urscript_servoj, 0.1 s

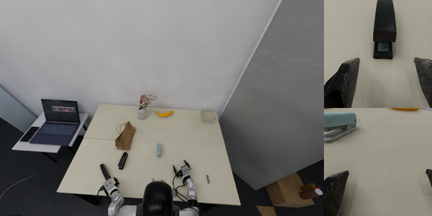R joints -8 -15 -1 7 8 -2 27, 341 -136 25, 89 42 -18, 44 -90 9, 82. L joints 24 17 24 -44 -50 40 42, 187 328 47, 65 59 -49, 68 -73 2, 57. Camera -59 -4 1057, 68 2 -74, 5 -100 2
servoj([-0.1444, -0.2535, -0.0157, 0.1287, 0.1435, -0.0263, 0.4767]) # right
rq_move(0) # right
servoj([0.4155, 0.2961, 0.4162, -0.7749, -0.8701, 0.6926, 0.7348]) # left
rq_move(78) # left

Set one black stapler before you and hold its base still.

servoj([0.3709, 0.2978, 0.3966, -0.7316, -0.8550, 0.7025, 0.7622]) # left
rq_move(80) # left
